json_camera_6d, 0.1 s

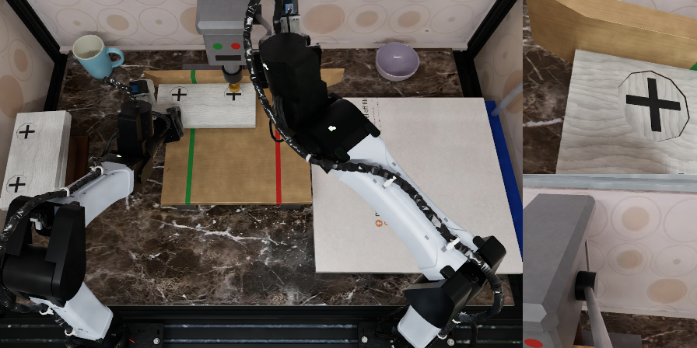R 31 -226 668, -9 -78 62, 99 -10 2, 32. L -224 -142 954, 11 -57 82, 97 -14 -22, 60. Camera 942, -1 -39 -92
{"right": {"position": [0.031, -0.226, 0.668], "rotation": [-0.051, -0.614, -0.788, 0.995, -0.102, 0.016], "gripper": 0.032}, "left": {"position": [-0.224, -0.142, 0.954], "rotation": [-0.236, -0.812, -0.534, 0.966, -0.135, -0.222], "gripper": 0.060}}

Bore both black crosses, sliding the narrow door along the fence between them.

{"right": {"position": [0.031, -0.226, 0.668], "rotation": [-0.049, -0.614, -0.787, 0.995, -0.101, 0.017], "gripper": 0.000}, "left": {"position": [-0.232, -0.142, 0.951], "rotation": [-0.193, -0.816, -0.544, 0.974, -0.095, -0.204], "gripper": 0.059}}
